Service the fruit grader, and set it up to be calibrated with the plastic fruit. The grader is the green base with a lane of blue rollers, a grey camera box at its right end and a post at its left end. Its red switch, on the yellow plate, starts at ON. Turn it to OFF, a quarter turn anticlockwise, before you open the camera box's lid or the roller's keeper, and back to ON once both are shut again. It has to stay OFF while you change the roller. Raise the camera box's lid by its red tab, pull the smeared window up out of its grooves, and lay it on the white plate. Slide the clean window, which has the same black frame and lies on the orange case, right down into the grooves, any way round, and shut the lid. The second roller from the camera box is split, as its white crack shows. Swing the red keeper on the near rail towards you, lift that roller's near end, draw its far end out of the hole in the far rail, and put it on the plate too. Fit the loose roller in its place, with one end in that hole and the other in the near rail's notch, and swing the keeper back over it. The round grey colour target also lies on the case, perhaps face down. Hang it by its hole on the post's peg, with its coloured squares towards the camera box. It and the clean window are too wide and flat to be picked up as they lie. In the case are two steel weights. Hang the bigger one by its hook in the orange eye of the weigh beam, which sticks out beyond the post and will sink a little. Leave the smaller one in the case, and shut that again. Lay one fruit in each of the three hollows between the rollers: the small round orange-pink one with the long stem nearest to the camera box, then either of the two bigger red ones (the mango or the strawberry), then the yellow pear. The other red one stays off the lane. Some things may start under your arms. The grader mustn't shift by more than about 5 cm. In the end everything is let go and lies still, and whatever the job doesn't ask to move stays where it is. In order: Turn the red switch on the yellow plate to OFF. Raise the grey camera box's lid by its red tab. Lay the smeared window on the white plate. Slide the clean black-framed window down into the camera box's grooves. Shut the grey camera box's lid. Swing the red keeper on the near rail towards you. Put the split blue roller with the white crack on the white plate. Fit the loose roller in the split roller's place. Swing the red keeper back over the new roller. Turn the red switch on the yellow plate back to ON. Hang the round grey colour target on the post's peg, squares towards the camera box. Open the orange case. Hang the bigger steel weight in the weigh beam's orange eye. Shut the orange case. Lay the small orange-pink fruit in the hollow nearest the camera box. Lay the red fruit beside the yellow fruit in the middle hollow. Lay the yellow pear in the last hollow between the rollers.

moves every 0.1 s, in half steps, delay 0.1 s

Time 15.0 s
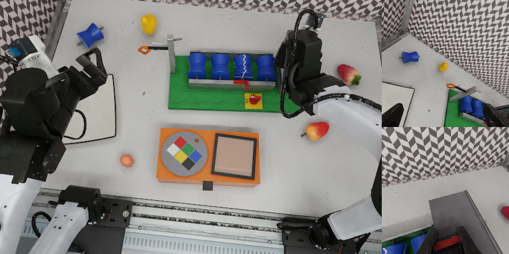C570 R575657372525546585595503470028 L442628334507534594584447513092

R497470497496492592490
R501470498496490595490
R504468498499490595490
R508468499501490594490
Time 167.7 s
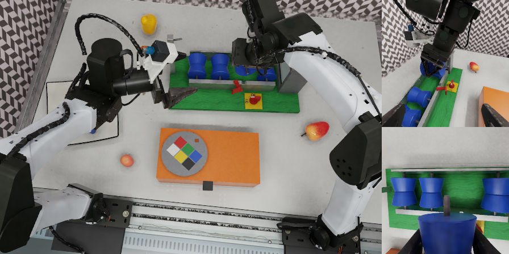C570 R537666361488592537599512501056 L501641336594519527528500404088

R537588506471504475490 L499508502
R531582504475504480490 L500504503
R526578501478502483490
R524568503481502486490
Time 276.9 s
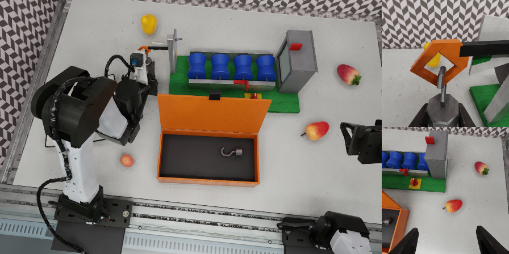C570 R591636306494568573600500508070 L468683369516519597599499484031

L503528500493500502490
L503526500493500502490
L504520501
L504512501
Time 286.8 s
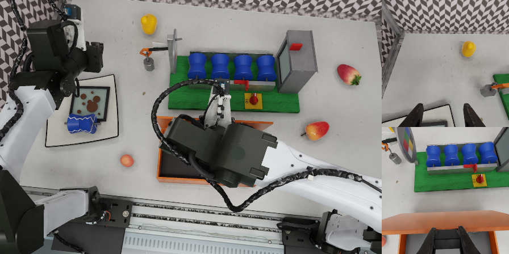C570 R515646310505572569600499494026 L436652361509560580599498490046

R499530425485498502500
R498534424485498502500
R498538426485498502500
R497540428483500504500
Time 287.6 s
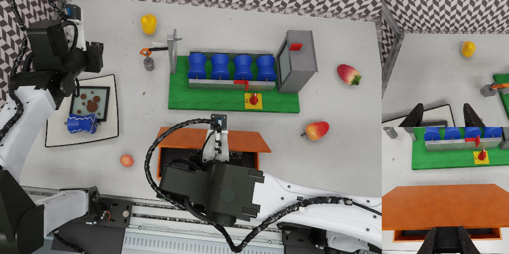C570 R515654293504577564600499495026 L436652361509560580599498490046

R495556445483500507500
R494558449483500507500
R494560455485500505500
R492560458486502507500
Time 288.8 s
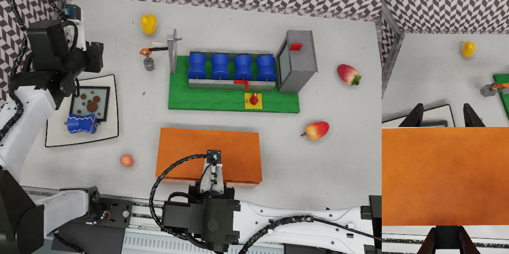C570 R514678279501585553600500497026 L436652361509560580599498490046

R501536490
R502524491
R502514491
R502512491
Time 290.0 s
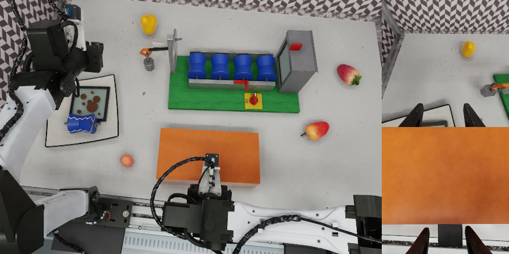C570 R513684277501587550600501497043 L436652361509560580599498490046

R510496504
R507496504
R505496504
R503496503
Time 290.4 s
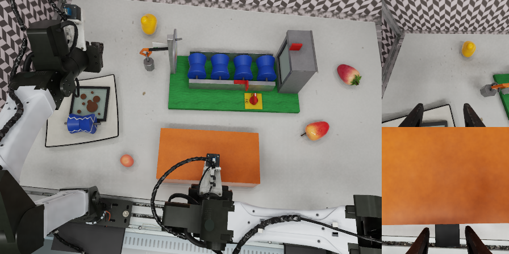C570 R514685277502587550600500496043 L436652361509560580599498490046

R502496504
R499496504
R499498504
hold
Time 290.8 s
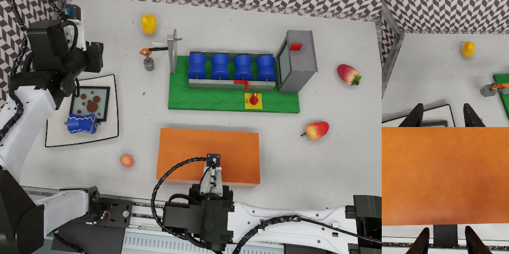C570 R515684277503586551600499496043 L436652361509560580599498490046

hold
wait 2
R505478488500500497500
R511458481500500494500
R498438472498492496500
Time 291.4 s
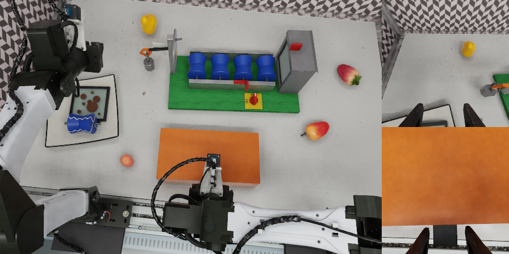C570 R515684277504586551600498496043 L436652361509560580599498490046

R485426468497486500500
R460430489494468500521
R441436507491454498521
R414446526490436496511
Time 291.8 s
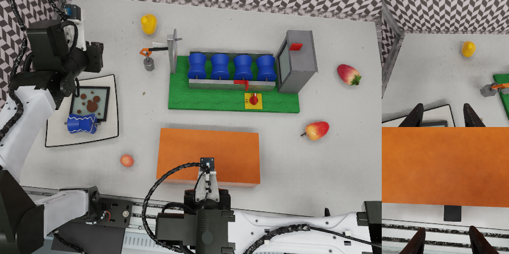C570 R511675274500586551600497505058 L436652361509560580599498490046

R393456534487424494500
R376472538487416494500
R365486536488410495500
R363496532487410499500
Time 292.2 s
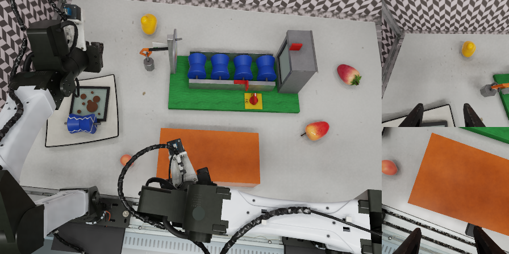C570 R496668281488588546594494535063 L436652361509560580599498490046

R362496531489410504500
R363502529491414508500
R364506527491416511500
R374516525491424511500
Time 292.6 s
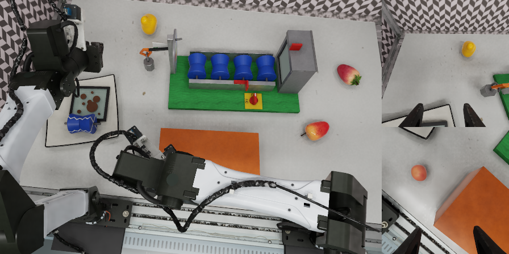C570 R478670288477590536574493567063 L436652361509560580599498490046

R380522525491430511500
R402532518489442506500
R420540510487452502500
R439546503487462499500
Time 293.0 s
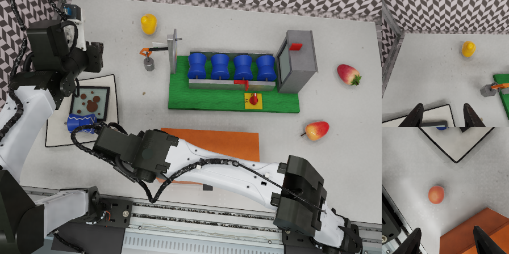C570 R463677294469592525553495584063 L436652361509560580599498490046

R452548500486470498500
R466530497489478501500
R477510493490484505500
R484492491491488508500
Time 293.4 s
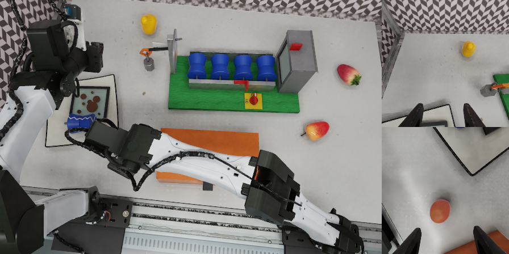C570 R458685295472594519543495590063 L436652361509560580599498490046

R481484491491490511500
R480484493492492512500
R480484496492494512500
R481486497494496510500
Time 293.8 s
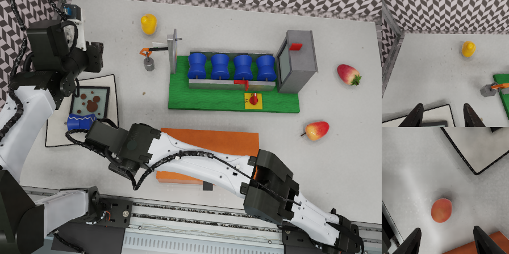C570 R458686295472595516541497591063 L436652361509560580599498490046

R483486498498496509500
R487490499499498507500
R493498499
R496500499
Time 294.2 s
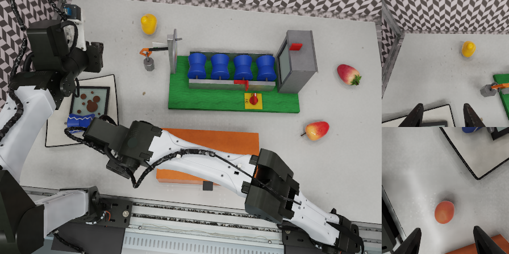C570 R456684294468594514539499592063 L436652361509560580599498490046

hold
hold
R503502500
R504502498
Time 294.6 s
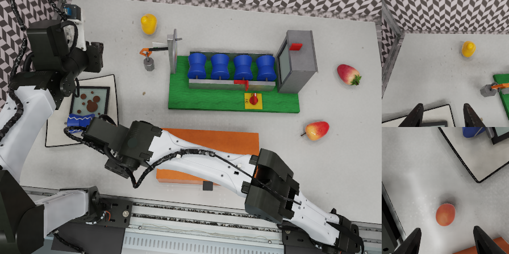C570 R455684295467593514539500592063 L436652361509560580599498490046

hold
hold
hold
R500496500
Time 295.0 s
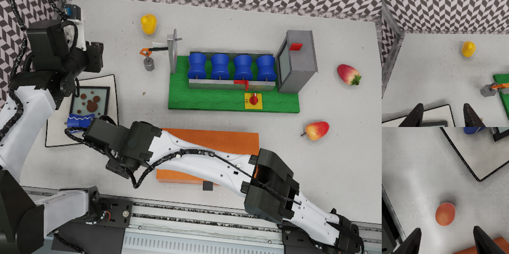C570 R456685294468594514539500592063 L436652361509560580599498490046

R500496500
hold
R503516497497500492500
R507538495493500483500
R498552499493500483500
R494574500492500482500
R501576498492500482500
R505564497493500486500
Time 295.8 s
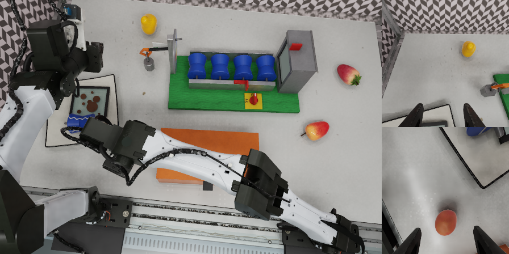C570 R453689295470595513539500592063 L436652361509560580599498490046

R512552495495500488500
R514544493496500489500
R512542495496500489500
R512542495497500492500
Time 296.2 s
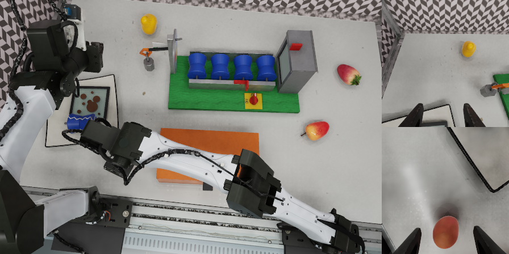C570 R453693295473596512539500592063 L436652361509560580599498490046

R511538496497500492500
R511534496497500492500
R504522498
R504520498
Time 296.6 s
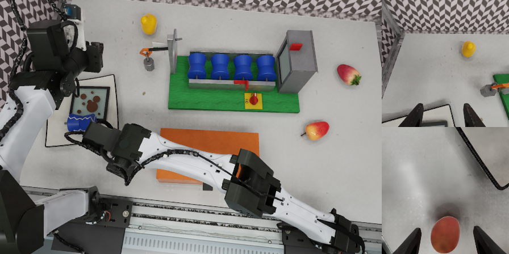C570 R454696295475596511539499592063 L436652361509560580599498490046

R504520498498500496460
R503514500498500496460
R503506500498500499460
R503504500498500499469
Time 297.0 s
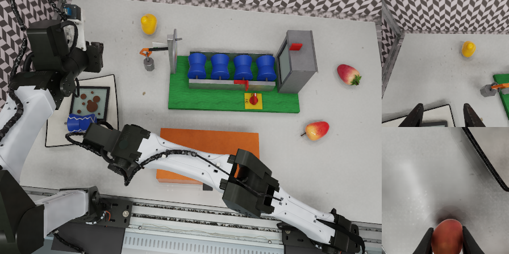C570 R454698295476596511539499592032 L436652361509560580599498490046

R504504498500500497470
R504504498500500497470
R504504498498500499470
R504504498
R504504498
R504504498
R504504498
R504504498
R504504498
R504504498
R504504498
R504504498
R504504498
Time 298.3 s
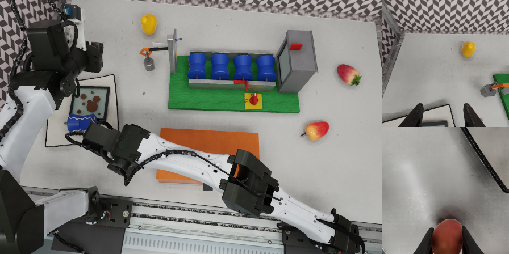C570 R454698295476596511539499592031 L436652361509560580599498490046

R504504498
R504502498
R504502498
R500474500503500505490
R495444503507500514490
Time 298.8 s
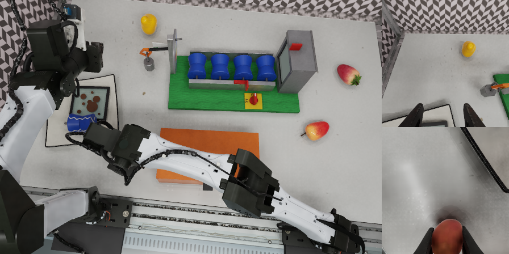C570 R454698295475596511539500592031 L436652361509560580599498490046

R496412505511500521490
R491382508513500527490
R486352519519498536490
R474326530524494545490
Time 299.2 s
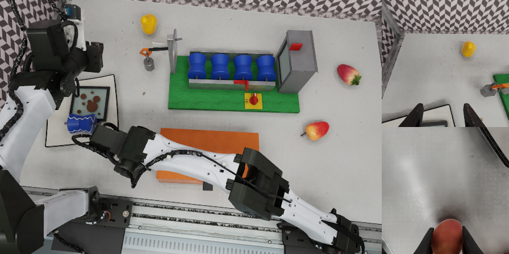C570 R459696293477597510539500592031 L436652361509560580599498490046

R497326556530492542490
R522342575531490535490
R549370593531490525490
R561390601532490518490
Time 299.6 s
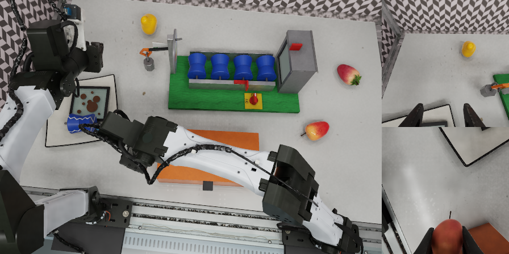C570 R465680298468593515537498593031 L436652361509560580599498490046

R566400600532488515490
R567402596533484513490
R569400597535484512490
R570400599536482510490
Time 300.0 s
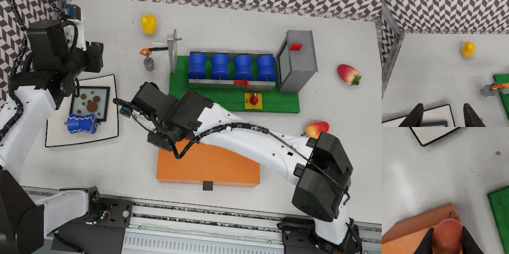C570 R481675311470593520534491594031 L436652361509560580599498490046

R573406601536482508490
R578414600537482503490
R579422598535482499490
R579428595535482496490
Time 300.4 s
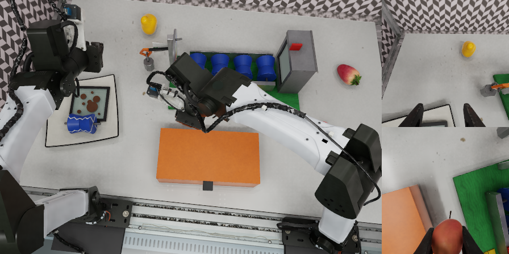C570 R497670325472592526528482594031 L436652361509560580599498490046

R580434597533482492490
R587440595532484488490
R590444595530484484490
R591448593531484479490
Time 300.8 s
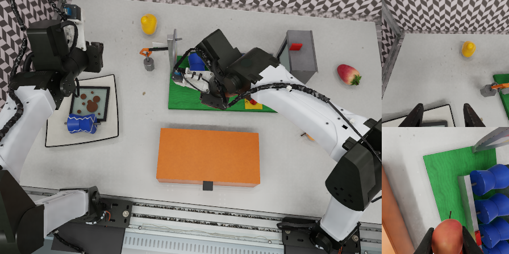C570 R512670338476592530522475594031 L436652361509560580599498490046

R591450596531484477490
R590452600531484474490
R589460602528484474490
R592472602525486471490
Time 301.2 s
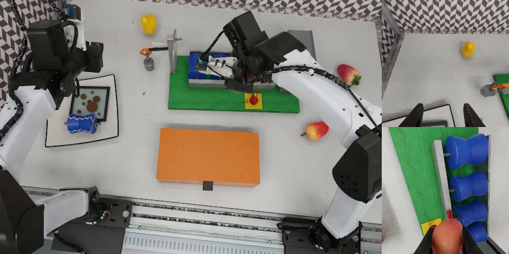C570 R529668350485592535513467593031 L436652361509560580599498490046

R590488589517488472490
R585494582511490472490
R564500567503490479490
R549506553496492486490
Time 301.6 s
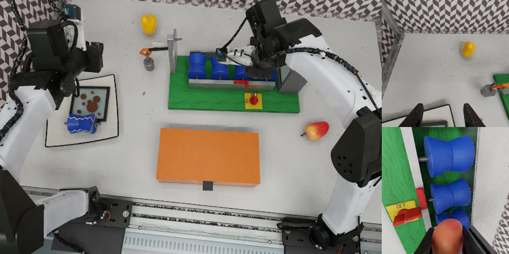C570 R544672361494593536506465593031 L436652361509560580599498490046

R531512543492494491490
R521514540491496495490
R509500532497496497490
R503486521
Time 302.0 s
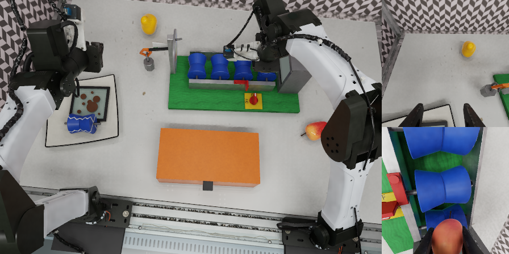C570 R550679366499596528503472596031 L436652361509560580599498490046

R498472514506496500490
R495466517510496501490
R496466520510498501490
R494468522510498501490
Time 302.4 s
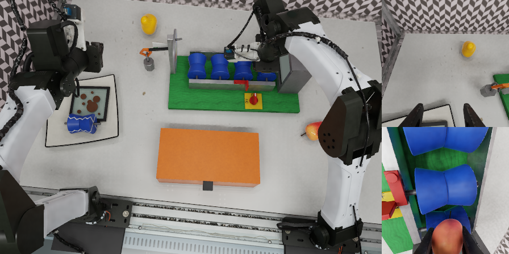C570 R550680366499597525502475597031 L436652361509560580599498490046

R495472517510498501490
R498486511506500500490
hold
hold
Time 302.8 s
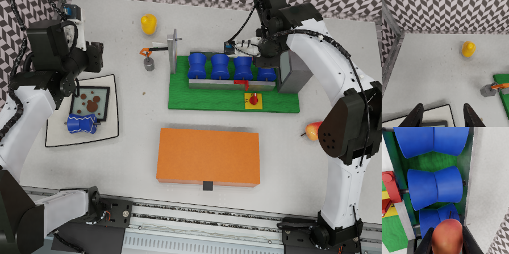C570 R550677368498596529501471596031 L436652361509560580599498490046

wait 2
R499510502497500500490
R500524500494500500490
R501536498492500501490
R501542496490500499490
R503536497490500499490
